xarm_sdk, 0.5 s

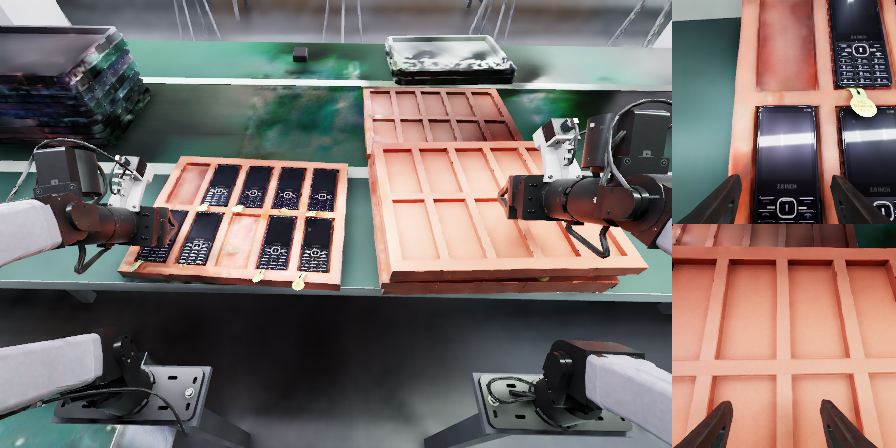R 292 -307 140, 71 3 -70, 4 -100 0, 66. L 278 358 59, 62 -2 -78, -5 -100 -1, 65. Camera -98 8 544, 62 1 -78, 2 -100 0
right.set_servo_cartesian([292.1, -307.4, 140.5, -180.0, -45.6, 2.0])
right.set_gripper_position(611)
left.set_servo_cartesian([277.6, 358.3, 58.8, -179.3, -38.3, -3.4])
left.set_gripper_position(601)

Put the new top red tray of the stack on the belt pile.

right.set_servo_cartesian([292.2, -307.4, 140.5, -180.0, -45.6, 2.0])
right.set_gripper_position(621)
left.set_servo_cartesian([275.4, 368.0, 172.8, -179.5, -38.5, -3.3])
left.set_gripper_position(605)
